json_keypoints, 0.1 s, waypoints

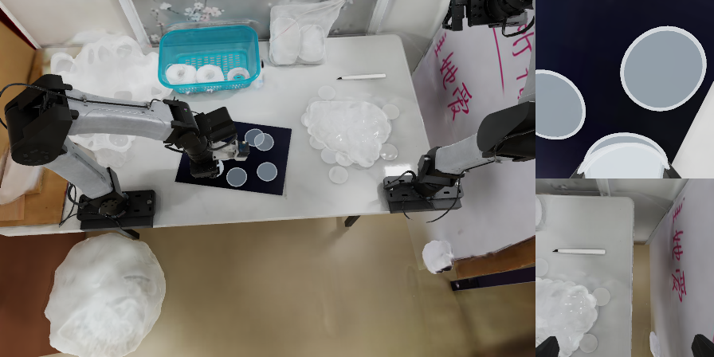R 268 -442 319, 47 2 -88, 3 -100 0, 95. L 90 154 35, 3 -9 -100, -100 -6 -3, 49. Camera -286 13 872, 37 -1 -93, -6 -100 -1
{"right": {"points": [211.1, -444.6, 425.1, 265.9, -385.2, 319.5, 269.5, -499.7, 319.1]}, "left": {"points": [86.1, 165.1, 154.6, 55.7, 152.3, 34.2, 124.1, 156.7, 36.0]}}

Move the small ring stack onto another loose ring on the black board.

{"right": {"points": [211.1, -444.6, 425.1, 265.8, -385.1, 319.5, 269.4, -499.7, 319.1]}, "left": {"points": [74.5, 127.8, 157.7, 47.6, 113.4, 37.4, 109.3, 125.6, 38.6]}}
